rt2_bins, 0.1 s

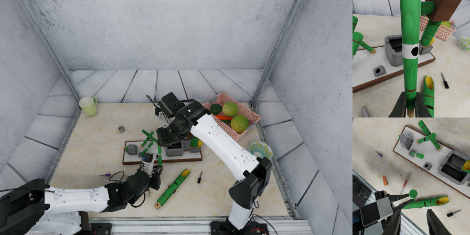R 271 -16 269, 16 42 -89, 54 -79 -27, 34. L 223 7 133, 76 -50 -41, -44 -86 24, 13. Camera -127 -64 881, 65 0 -76, -1 -100 0

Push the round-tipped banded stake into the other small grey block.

0 128 128 128 128 128 128 161 128 128 128 128 128 128 255
